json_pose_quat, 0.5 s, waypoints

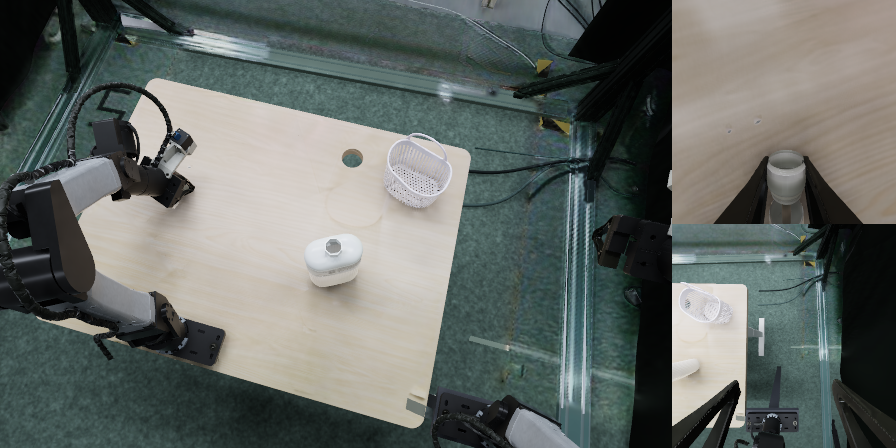R 276 -353 319, 46 -1 -89, 2 -100 2, 93. L 302 408 22, 41 -16 -90, -33 -94 2, 34. Camera 31 -9 833, 31 8 -95, 26 -97 0
{"right": {"position": [0.276, -0.353, 0.319], "rotation": [0.007, 0.971, 0.010, 0.237], "gripper": 0.093}, "left": {"position": [0.302, 0.408, 0.022], "rotation": [0.045, 0.961, -0.162, 0.218], "gripper": 0.034}}

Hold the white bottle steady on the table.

{"right": {"position": [0.272, -0.324, 0.298], "rotation": [-0.051, 0.960, 0.068, 0.265]}, "left": {"position": [0.298, 0.397, 0.054], "rotation": [0.071, 0.963, -0.141, 0.217], "gripper": 0.000}}
